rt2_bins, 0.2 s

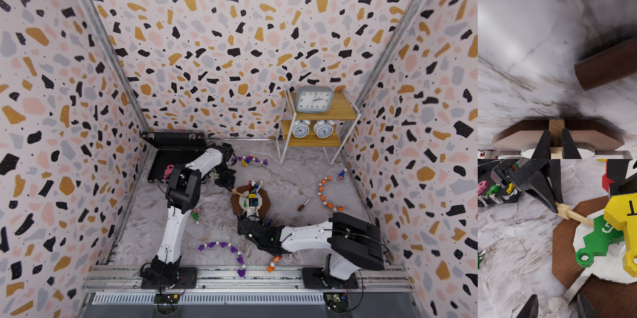R 224 28 72, 76 36 -54, 22 -93 -30, 32. L 378 82 33, -19 -29 -94, 85 -52 -1, 12. Camera -129 62 879, 64 -2 -77, 0 -100 2

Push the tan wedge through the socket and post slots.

0 128 128 128 128 128 128 169 128 128 128 128 128 128 255
